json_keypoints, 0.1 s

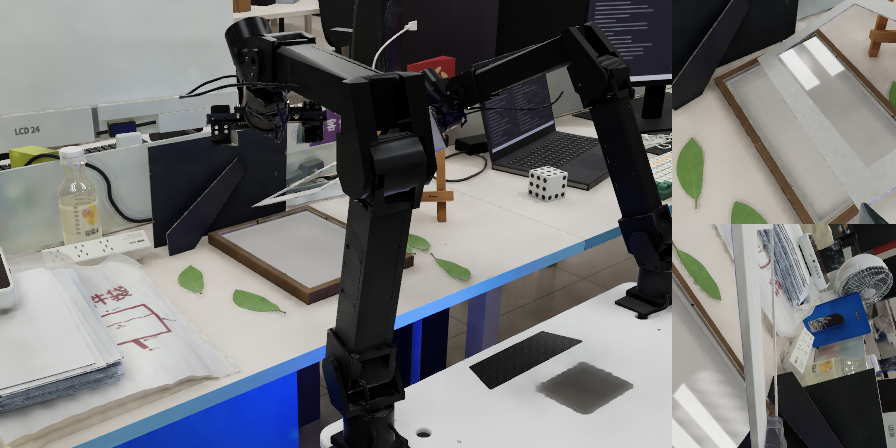R 432 -70 186, 7 96 -27, 42 21 88, 2. L 375 189 272, 65 -41 -64, -53 -85 0, 88. Camera -610 830 627, 73 -57 -39, -62 -79 0
{"right": {"points": [424.2, -185.7, 218.5, 427.7, -72.7, 176.7, 437.0, -68.0, 196.2]}, "left": {"points": [297.4, 237.7, 349.1, 346.6, 143.0, 272.2, 404.3, 234.1, 272.5]}}

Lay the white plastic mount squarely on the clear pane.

{"right": {"points": [432.3, -171.5, 209.5, 433.7, -61.2, 161.2, 438.8, -55.1, 179.5]}, "left": {"points": [297.4, 237.6, 349.2, 346.7, 143.0, 272.2, 404.2, 234.1, 272.5]}}
